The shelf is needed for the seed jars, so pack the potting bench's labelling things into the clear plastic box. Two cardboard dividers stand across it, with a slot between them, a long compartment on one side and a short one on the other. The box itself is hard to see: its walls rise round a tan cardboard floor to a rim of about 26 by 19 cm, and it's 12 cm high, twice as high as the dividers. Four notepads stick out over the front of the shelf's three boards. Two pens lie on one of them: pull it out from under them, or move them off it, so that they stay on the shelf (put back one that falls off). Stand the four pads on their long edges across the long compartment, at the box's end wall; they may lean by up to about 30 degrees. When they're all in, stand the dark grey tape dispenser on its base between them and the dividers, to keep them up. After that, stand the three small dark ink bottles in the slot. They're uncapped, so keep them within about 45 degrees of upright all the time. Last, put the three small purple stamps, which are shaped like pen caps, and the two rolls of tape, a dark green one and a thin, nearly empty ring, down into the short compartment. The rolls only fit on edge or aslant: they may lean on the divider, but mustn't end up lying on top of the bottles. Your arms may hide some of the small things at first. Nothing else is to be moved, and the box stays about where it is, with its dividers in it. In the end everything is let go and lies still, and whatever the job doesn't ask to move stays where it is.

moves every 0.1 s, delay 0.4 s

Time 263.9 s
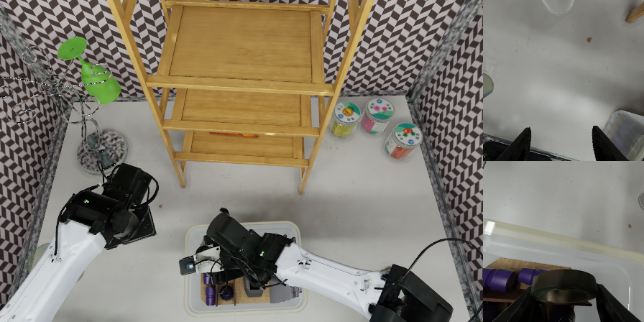C562 R477714295440579510478472593062 L437697307489597519594504534060

R497503501
R498501501
R498501501
R498501501
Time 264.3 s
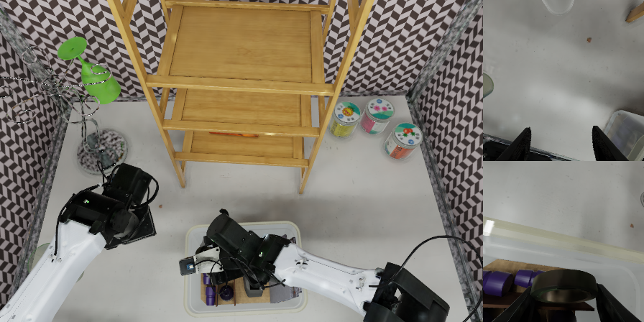C562 R476716295440579510478472593062 L437697307489597519594504534060

R499501501
R499501500
hold
hold
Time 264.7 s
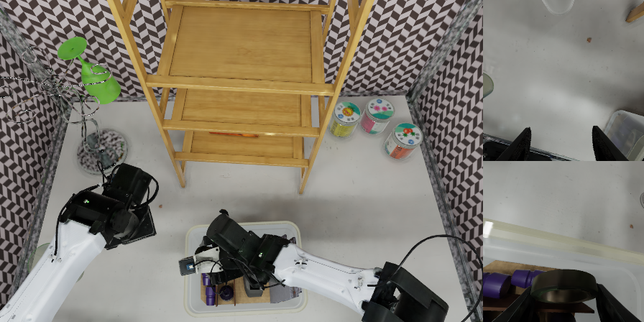C562 R476716296439579510479471593062 L437697307489597519594504534060

hold
hold
R500501500499500500514
R501501500499500500508
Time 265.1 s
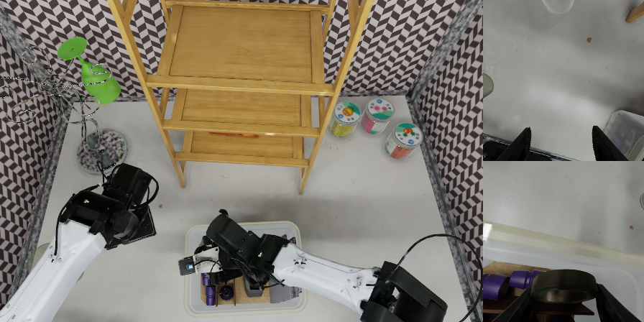C562 R475716296439579510478471593062 L437697307489597519594504534060

hold
hold
hold
hold
hold
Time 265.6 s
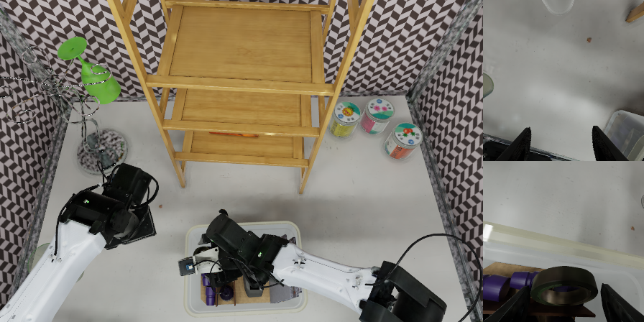C562 R475716295439578509478471593071 L437697307489597519594504534060

R501495499
R501491498
R502478497
R503466496
R517457496501501497500
R529452496501501495500
R541459495501502491500
R548469496500503488500
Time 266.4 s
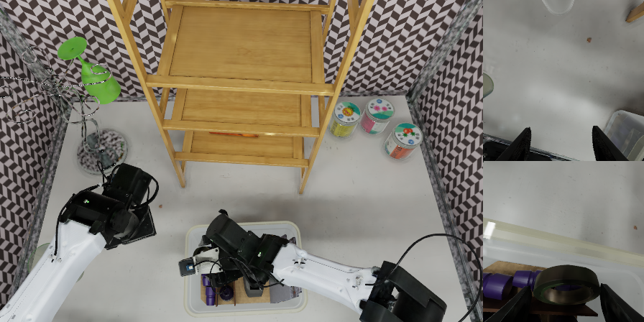C562 R476716294441580508477474594071 L437697307489597519594504534060

R551479497500503486500
R553483497500503485500
R553483497501503486500
R554482497502503486500
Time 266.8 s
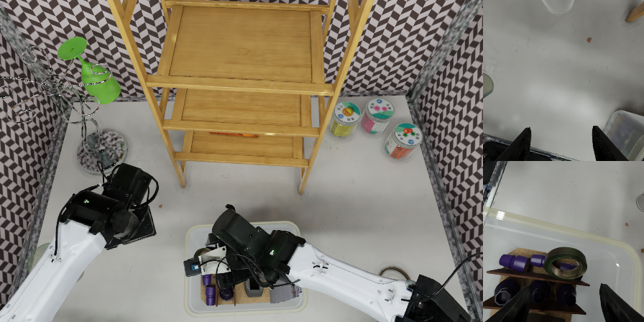C562 R484704292444583507476475594071 L437697307489597519594504534060

R542484499502502489500
R542486498502502489500
R545487498502502488500
R551486497502503486500
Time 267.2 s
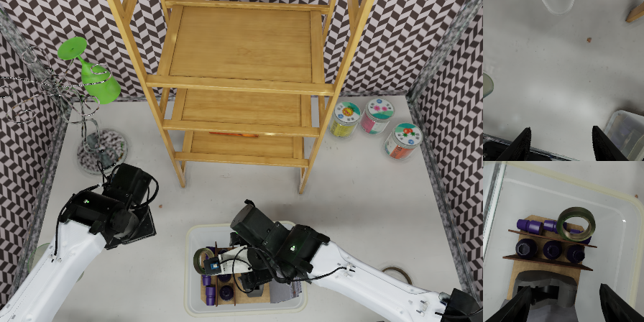C562 R499701291456590507476481595071 L437697307489597519594504534060

R543486498502502489500
R544489496502502488509
R547491496501502487509
R553491496501503485505
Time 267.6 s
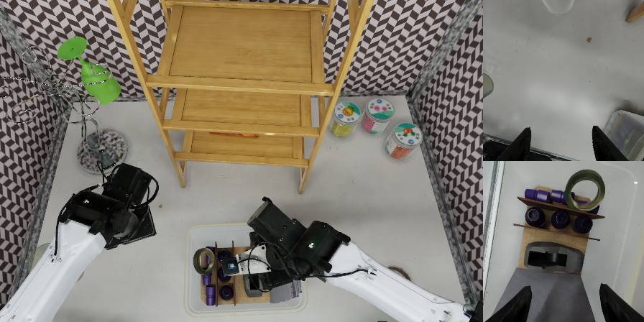C562 R509700291464593507476484596071 L437697307489597519594504534060

R544492496501502488500
R545497494501501487507
R547501493501501486507
R554505492500502483500
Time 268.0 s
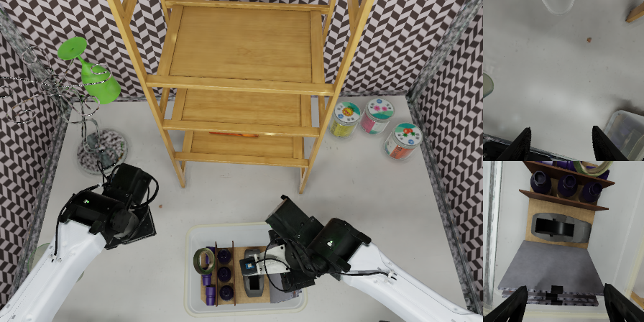C562 R523698290476597508477487596079 L437697307489597519594504534060

R545504492500501485500
R546506491500501485507
R548508491500501484507
R555510490500502483500
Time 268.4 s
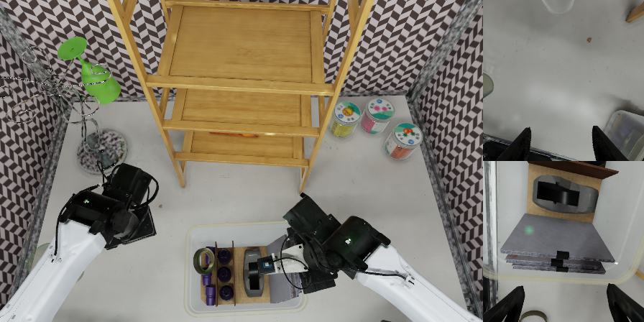C562 R534698290485599509479488597085 L437697307489597519594504534060

R544506492500501486500
R544506492500501485500
R545508492500501484500
R552511490499502482500
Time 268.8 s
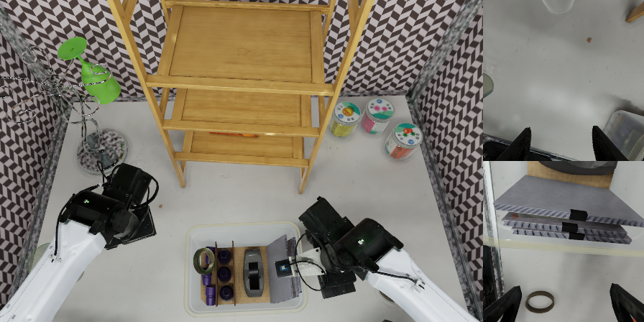C562 R546701289498600508481491598091 L437697307489597519594504534060

R543507491499501485500
R543507492500500485500
R544509492500500484500
R551513490500501482500
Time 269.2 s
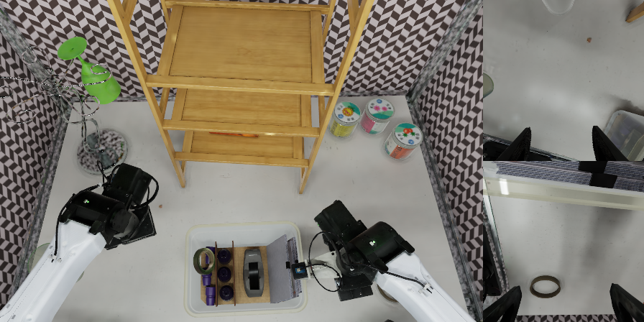C562 R557705288509599508483494598091 L437697307489597519594504534060

R539507494500499485500
R538508496501499485500
R538509497501499485500
R542512495501500485500
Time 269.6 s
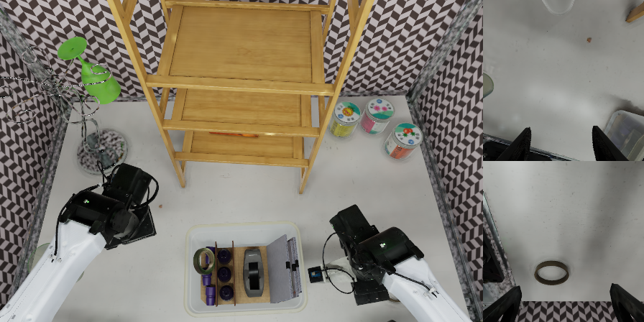C562 R569710286521598506486497599091 L437697307489597519594504534060

R535507496501499487500
R529505499502498488500
R524505499501498489500
R523505498500498490500
